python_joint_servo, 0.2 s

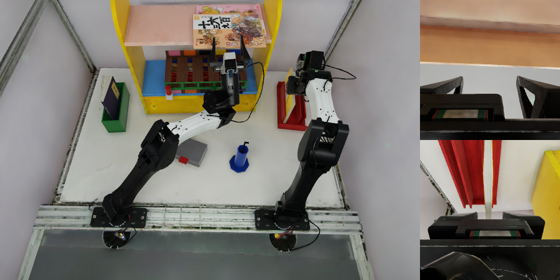R joints -8 110 100 -46 -2 -3, 491 -375 187, 57 -5 -82, 10 100 0, 38. L joints -50 141 123 79 -39 41, 438 -78 455, 71 10 70, -5 100 -9, 79. Camera -198 -24 969, 49 -1 -87, 1 -100 1
right.servo_j([-0.145, 1.920, 1.749, -0.796, -0.033, -0.048])
right.gripper.move(0.038)
left.servo_j([-0.876, 2.454, 2.145, 1.375, -0.673, 0.712])
left.gripper.move(0.079)

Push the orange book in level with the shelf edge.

left.servo_j([-0.818, 2.565, 2.275, 1.241, -0.623, 0.665])
